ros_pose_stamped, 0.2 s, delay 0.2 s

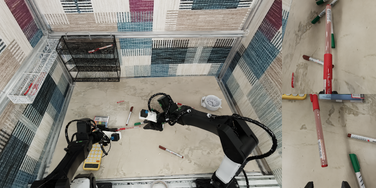R 290 27 111, 5 75 -66, 100 -5 2, 32. L 265 196 107, 52 -68 -52, -74 -6 -67, 9. Camera -113 56 880, 63 -1 -78, -3 -100 -1
right_pose: {position: {x: 0.2905, y: 0.0270, z: 0.1110}, orientation: {x: -0.656, y: -0.631, z: -0.305, w: 0.278}}
right_gripper: {position: 0.0320}
left_pose: {position: {x: 0.2652, y: 0.1963, z: 0.1070}, orientation: {x: 0.539, y: -0.684, z: 0.492, w: 0.006}}
left_gripper: {position: 0.0090}

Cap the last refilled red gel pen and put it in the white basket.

right_pose: {position: {x: 0.3050, y: -0.0273, z: 0.0939}, orientation: {x: -0.668, y: -0.625, z: -0.292, w: 0.280}}
right_gripper: {position: 0.0324}
left_pose: {position: {x: 0.2662, y: 0.1745, z: 0.1767}, orientation: {x: 0.616, y: -0.610, z: 0.497, w: -0.041}}
left_gripper: {position: 0.0000}
